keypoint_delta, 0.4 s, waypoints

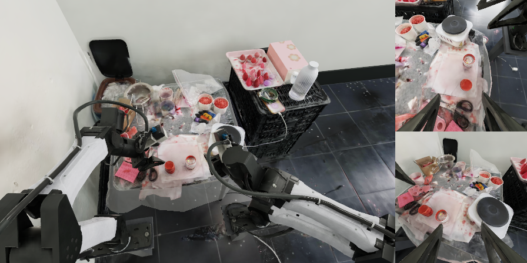R 58 634 332, -42 51 75, 87 0 49, 63. L -131 650 334, 67 71 21, 31 -2 -95, 68. Camera 775, 0 84 54, 100 0 0

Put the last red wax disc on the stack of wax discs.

R500500500504500502496500498 L392504508498503533487493517
